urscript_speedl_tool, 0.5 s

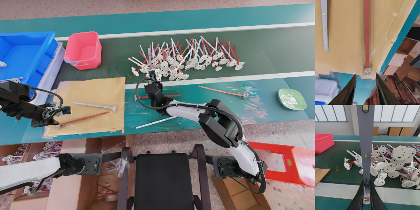R -38 526 386, -15 21 97, 99 0 15, 10. L -532 526 130, -7 100 -3, 29 0 -96, 39. Camera 610, -1 93 37, 100 1 0

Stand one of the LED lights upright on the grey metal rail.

speedl(in_tool([0.000, -0.001, 0.000, 0.00, 0.00, 0.00]), a=5) # right
rq_move(255) # right
speedl(in_tool([0.000, 0.000, 0.000, 0.00, 0.00, 0.00]), a=5) # left
rq_move(148) # left
